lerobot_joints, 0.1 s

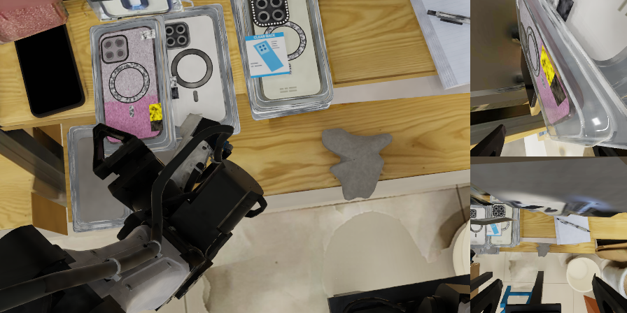R joints -14 77 98 -84 -5 -12, 272 -282 310, 47 -2 -88, -1 -100 2, 92. L joints -52 105 30 7 -64 17, 282 115 23, 81 43 -39, -29 -28 -91, 81. Camera 94 -3 698, 22 -4 -97, -17 -99 0
{"right_j1.pos": -13.8, "right_j2.pos": 76.7, "right_j3.pos": 98.0, "right_j4.pos": -84.0, "right_j5.pos": -4.8, "right_j6.pos": -12.5, "right_grip.pos": 100, "left_j1.pos": -52.1, "left_j2.pos": 105.3, "left_j3.pos": 29.9, "left_j4.pos": 6.7, "left_j5.pos": -64.2, "left_j6.pos": 17.5, "left_grip.pos": 88}

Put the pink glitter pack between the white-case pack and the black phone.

{"right_j1.pos": -13.8, "right_j2.pos": 76.7, "right_j3.pos": 98.0, "right_j4.pos": -84.0, "right_j5.pos": -4.8, "right_j6.pos": -12.5, "right_grip.pos": 100, "left_j1.pos": -58.3, "left_j2.pos": 107.2, "left_j3.pos": 31.8, "left_j4.pos": -8.9, "left_j5.pos": -66.6, "left_j6.pos": -0.5, "left_grip.pos": 89}
